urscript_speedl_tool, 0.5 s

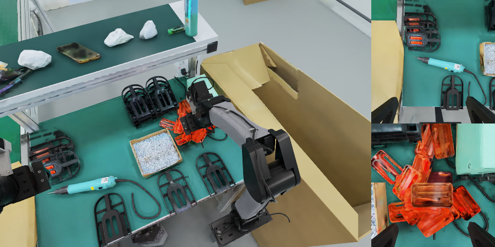R 39 728 445, -14 92 35, 93 0 38, 92. L -388 522 152, -18 89 43, 91 -1 41, 91. Camera 818, -1 85 52, 100 1 0

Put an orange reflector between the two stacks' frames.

speedl(in_tool([0.000, -0.013, 0.006, 0.04, 0.02, 0.01]), a=5) # right
rq_move(1) # right
speedl(in_tool([0.000, 0.000, 0.000, 0.00, 0.00, 0.00]), a=5) # left
rq_move(1) # left
